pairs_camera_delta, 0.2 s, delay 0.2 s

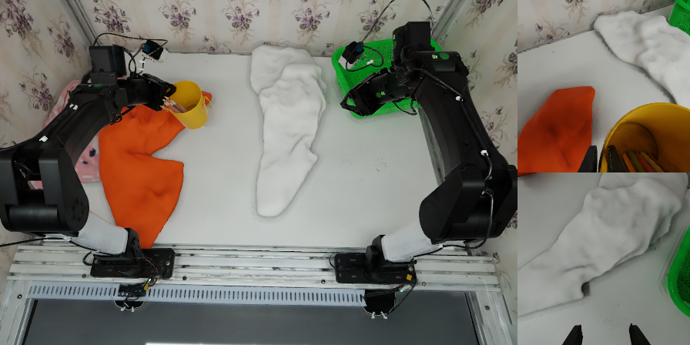R 223 -176 766, -40 0 92, 74 -59 32, 35. L -231 -220 827, 49 -30 82, 83 44 -33, 6. Camera 839, 1 -45 -89

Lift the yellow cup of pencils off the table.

R: position x=-41 y=+37 z=-32 rotation rx=-0.8 ry=-6.6 rz=-10.2 grip=-5 | L: position x=+47 y=+33 z=-23 rotation rx=+0.0 ry=+9.0 rz=+14.4 grip=-6
